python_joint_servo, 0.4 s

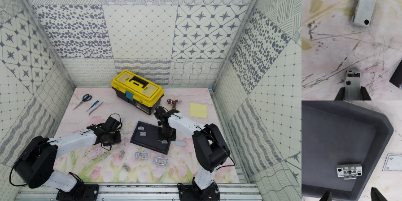R joints 29 100 68 -58 0 32, 263 -151 59, -1 0 -100, -4 -100 0, 48. L joints -33 86 45 -28 -5 -45, 268 145 41, 31 -14 -94, 19 -96 21, 19. Camera -109 -63 886, 63 0 -77, 0 -100 0
right.servo_j([0.514, 1.751, 1.180, -1.009, -0.004, 0.564])
right.gripper.move(0.048)
left.servo_j([-0.572, 1.506, 0.784, -0.490, -0.089, -0.785])
left.gripper.move(0.019)

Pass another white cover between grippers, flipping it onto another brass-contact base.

left.servo_j([-0.584, 1.519, 0.784, -0.478, -0.092, -0.795])
left.gripper.move(0.007)
